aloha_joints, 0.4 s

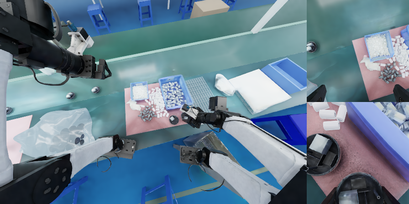R joints -5 76 27 -29 -32 -69, 214 -158 26, 21 51 -84, 92 -38 0, 60. L joints 12 78 97 -84 6 10, 275 273 307, 44 -1 -90, 1 -100 1, 95. Camera 64 8 572, 38 9 -92, 12 -99 -5
[0.217, 1.356, 1.702, -1.474, 0.106, 0.177, 1.00, -0.081, 1.329, 0.473, -0.515, -0.550, -1.205, 0.63]

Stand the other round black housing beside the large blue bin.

[0.217, 1.356, 1.702, -1.474, 0.106, 0.177, 1.00, -0.081, 1.329, 0.478, -0.534, -0.555, -1.219, 0.20]
